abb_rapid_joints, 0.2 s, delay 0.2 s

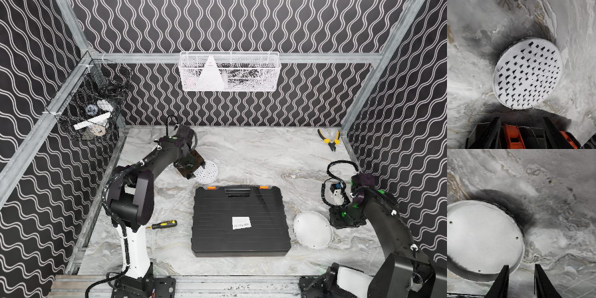R joints -16 68 45 -58 -3 -21, 199 -354 81, 15 2 -99, 9 -100 -1, 30. L joints -15 113 88 -47 15 -55, 418 153 83, 22 -32 -92, 57 -73 38, 50. Camera -123 48 879, 64 0 -77, 0 -100 0
T_ROB_R: MoveAbsJ [-16.5,67.9,44.9,-58.4,-3.4,-21.4], vmax, fine, tool0;
T_ROB_R: g_MoveTo 30.1;
T_ROB_L: MoveAbsJ [-14.6,113.5,88.0,-47.0,14.9,-54.7], vmax, fine, tool0;
T_ROB_L: g_MoveTo 49.5;

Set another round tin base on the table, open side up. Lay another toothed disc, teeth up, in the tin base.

T_ROB_R: g_MoveTo 29.7;
T_ROB_L: MoveAbsJ [-13.9,114.4,85.8,-42.8,11.2,-61.9], vmax, fine, tool0;
T_ROB_L: g_MoveTo 48.4;
